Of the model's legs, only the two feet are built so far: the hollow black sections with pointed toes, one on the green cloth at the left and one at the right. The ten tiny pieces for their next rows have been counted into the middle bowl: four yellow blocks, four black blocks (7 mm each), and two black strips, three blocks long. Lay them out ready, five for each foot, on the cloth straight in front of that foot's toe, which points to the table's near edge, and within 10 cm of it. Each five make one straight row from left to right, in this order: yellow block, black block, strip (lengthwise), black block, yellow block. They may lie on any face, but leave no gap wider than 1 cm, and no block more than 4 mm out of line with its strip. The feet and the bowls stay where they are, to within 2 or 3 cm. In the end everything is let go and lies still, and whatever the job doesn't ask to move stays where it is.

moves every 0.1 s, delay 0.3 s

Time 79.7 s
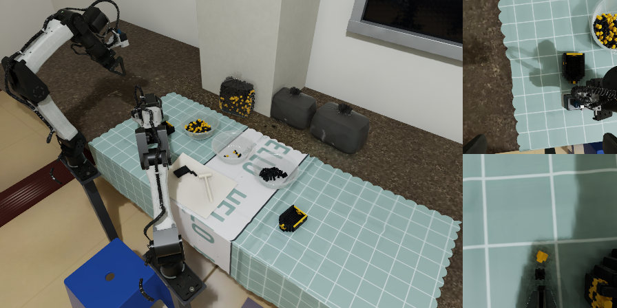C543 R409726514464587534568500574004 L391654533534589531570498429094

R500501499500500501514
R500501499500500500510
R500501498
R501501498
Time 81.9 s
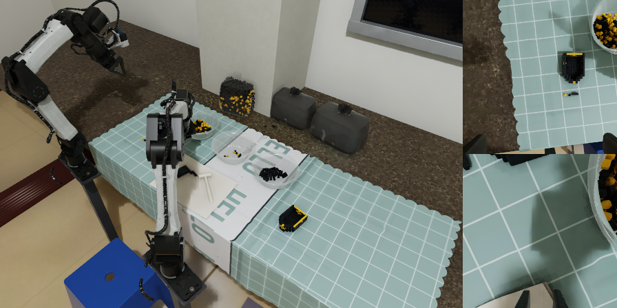C543 R452709494483591537591500542018 L391654533534589531570498429094

R578480464482528497500
R576491480487525497500
R574504493492523496500
R558520501493518496500
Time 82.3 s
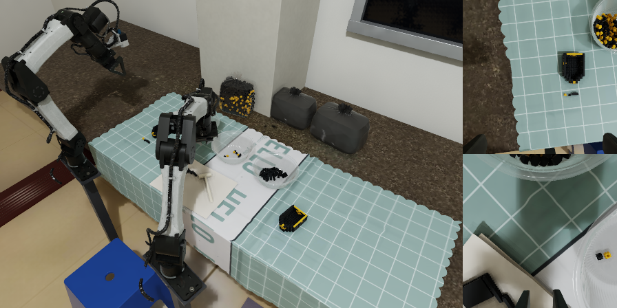C543 R476705486495596529599501514018 L391654533534589531570498429094

R545527505494515495500
R529533501492511496500
R520534497492510496500
R518527494493509495500
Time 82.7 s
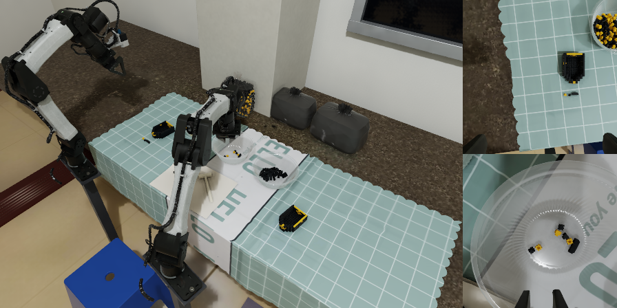C543 R498707489503597526600499493018 L391654533534589531570498429094

R518519495495509494500
R517508496497508495500
R514501496498506495500
R513496496499505496500
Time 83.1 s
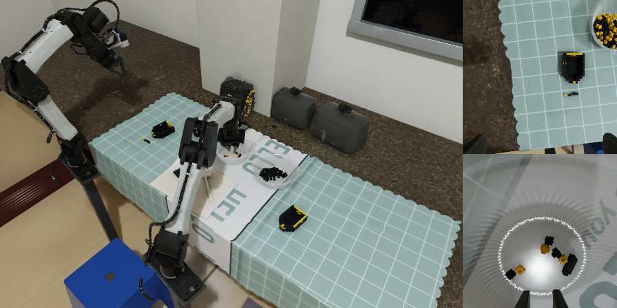C543 R502719490505598518599497487018 L391654533534589531570498429094

R512494496499504496500
R512494496499504496500
R511494495499504496500
R511495495499504496500
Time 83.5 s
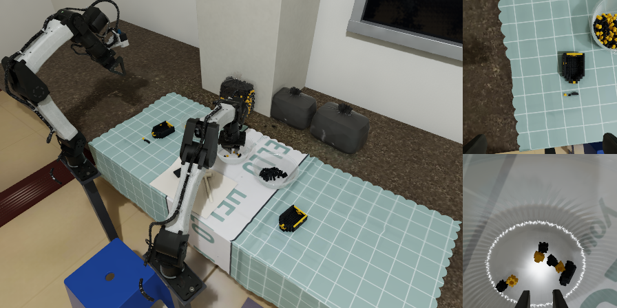C543 R503722490507598517599496485018 L391654533534589531570498429094

R511495494499504497500
R510495494498504497500
R510495493498504497500
R510495493498504497500
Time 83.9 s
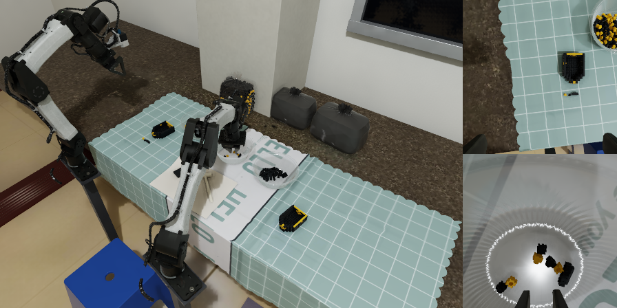C543 R503722490507598518599495484018 L391654533534589531570498429094

R510496493498503497500
R510496493498503497500
R510496493498503497500
R510496493498503497500
R510496493498503497500
R509496493498503497500
R507496494498503498500
R504496495
R502496496
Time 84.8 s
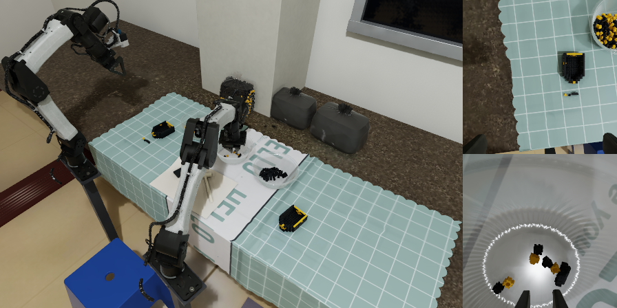C543 R504722490509598517598494483018 L391654533534589531570498429094

R501496497
R501496497
R501496497
R501496497
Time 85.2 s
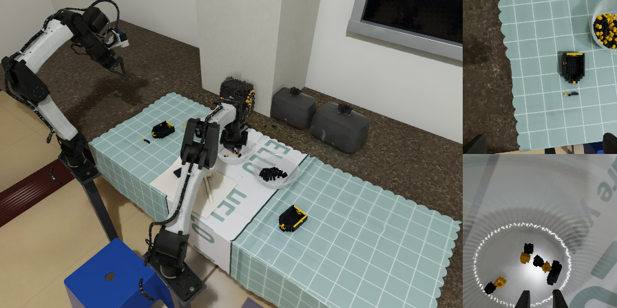C543 R506721490511598517598492482018 L391654533534589531570498429094

R500497497
R500497497
R500498497
R500498497
R500499496
R500499496
R503500497499502499500
R505502497499503497500
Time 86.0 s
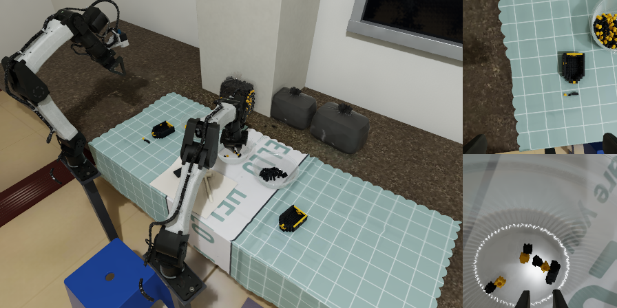C543 R506721490511598517598492482018 L391654533534589531570498429094

R507504498499504496500
R508505498498504495500
R507506499499503496500
R504509499498502498500
R502511499
R501513499
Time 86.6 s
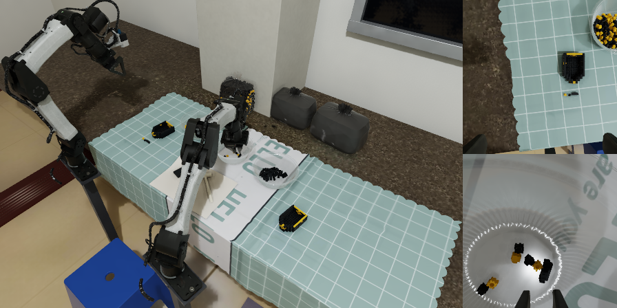C543 R507721489515598516597489479018 L391654533534589531570498429094

R500512499498501500500
R500513498498500500500
R499515497497500501500
R499515497497500501500
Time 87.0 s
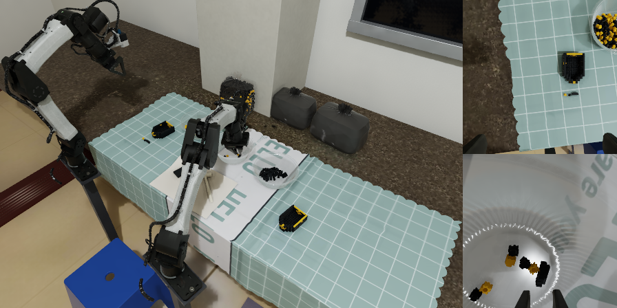C543 R508722489516598514597488478018 L391654533534589531570498429094

R499515496497500501500
R499514497497500501500
R499513497
R499514497497500501500
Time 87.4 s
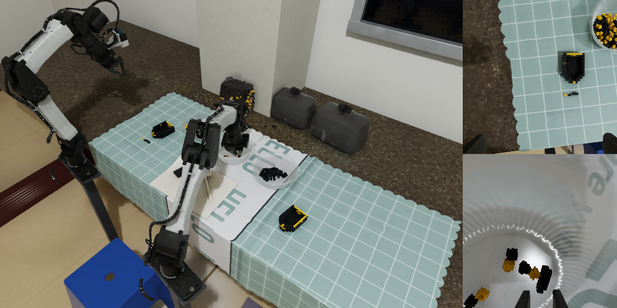C543 R508725488515598512597488478018 L391654533534589531570498429094

R499513497497500501500
R499514496497500501500
R498517495496500501500
R498520494495500501500
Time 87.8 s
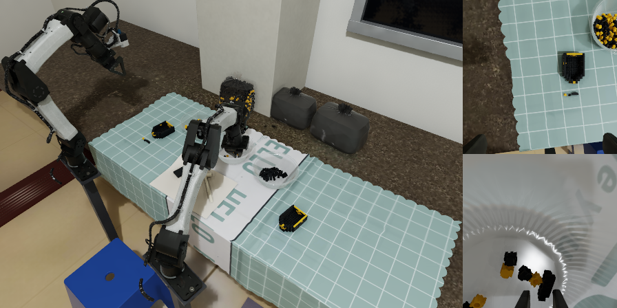C543 R508727488515598511597488478018 L391654533534589531570498429094

R500500500500500500500
hold
hold
hold
R500501499500500500482
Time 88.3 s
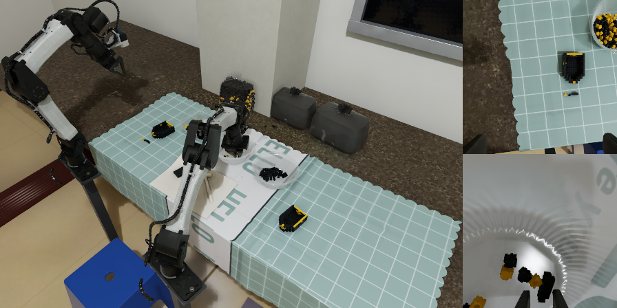C543 R508727488515598511597488478018 L391654533534589531570498429094

R500501500500500500482
R500501499500500500495
hold
hold
hold
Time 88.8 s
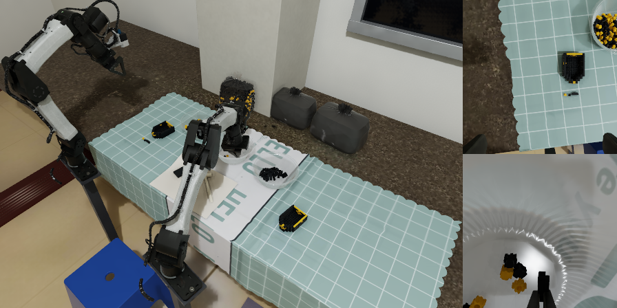C543 R508727488515598511597488478004 L391654533534589531570498429094

hold
hold
hold
hold
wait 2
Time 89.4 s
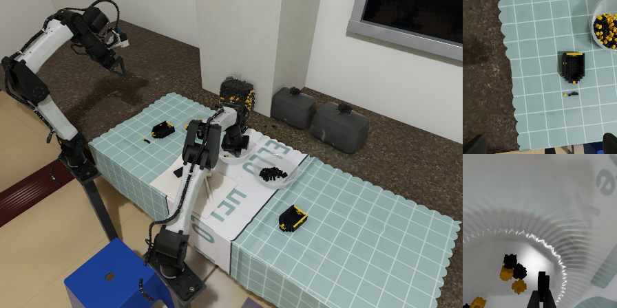C543 R508727489515598512597488478004 L391654533534589531570498429094

hold
R500490501501500499506
R501480503504500499500
R502457506508503497500
R503435508513506496500
R503414511519513496500
R502401511523519496500
R502413500522521498500
R502430489519522500500
R504453474516524503500
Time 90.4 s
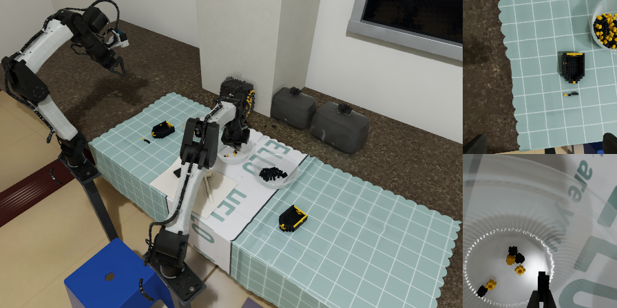C543 R509715491518596520595488470004 L391654533534589531570498429094

R509467468515526504500
R514476460516532505500
R517477458518536506500
R518477455520541506500
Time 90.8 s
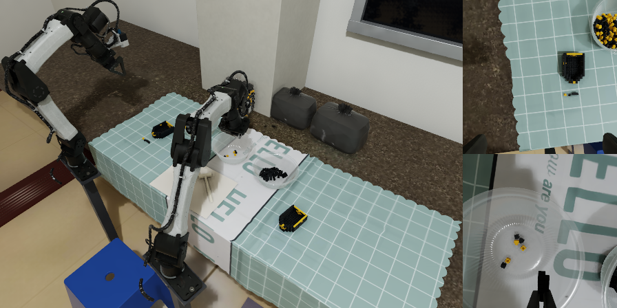C543 R508699485522593529586495450004 L391654533534589531570498429094

R521476455521544507500
R524479454521546507500
R526483454520547507500
R528489452519547508500
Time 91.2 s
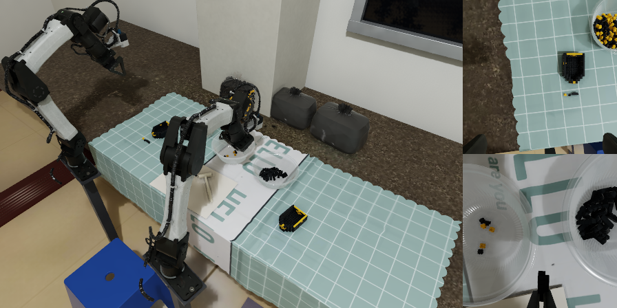C543 R512699466525593528563506422004 L391654533534589531570498429094

R530492451518547508500
R535497447516547507500
R538501445514546507500
R538508438509541506500
